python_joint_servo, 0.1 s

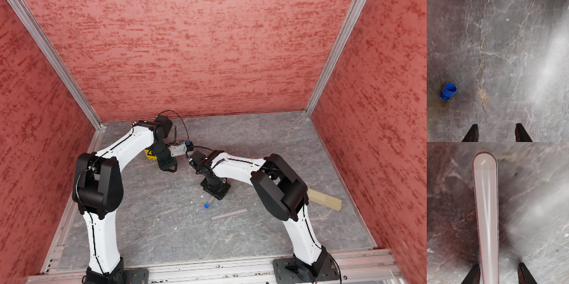R joints 44 123 87 -55 1 84, 284 -36 14, 1 -4 -100, -64 -77 3, 35. L joints -18 122 99 -63 11 53, 392 139 75, 0 -20 -98, -95 -31 7, 34. Camera -72 -15 816, 62 -3 -79, -6 -100 -2
right.servo_j([0.763, 2.148, 1.516, -0.963, 0.010, 1.463])
right.gripper.move(0.035)
left.servo_j([-0.307, 2.130, 1.730, -1.102, 0.184, 0.922])
left.gripper.move(0.034)

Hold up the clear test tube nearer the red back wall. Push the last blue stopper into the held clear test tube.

right.servo_j([0.761, 2.106, 1.567, -1.043, 0.007, 1.470])
right.gripper.move(0.036)
left.servo_j([-0.329, 2.231, 1.922, -1.216, 0.034, 1.119])
left.gripper.move(0.035)
